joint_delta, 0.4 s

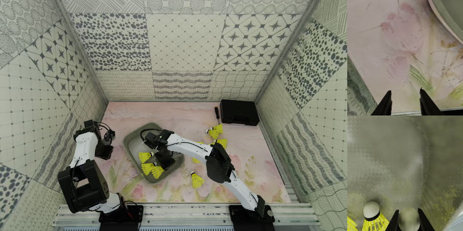R joints 60 139 126 -79 -9 112, 208 109 56, -17 4 -98, -78 -62 11, 25. L joints 24 84 63 -62 -1 39, 248 420 108, 8 6 -100, -25 -96 -8, 37. Camera -106 62 878, 63 0 -77, 0 -100 0

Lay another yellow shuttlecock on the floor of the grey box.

R503513470535499513495 L500500500500500500501
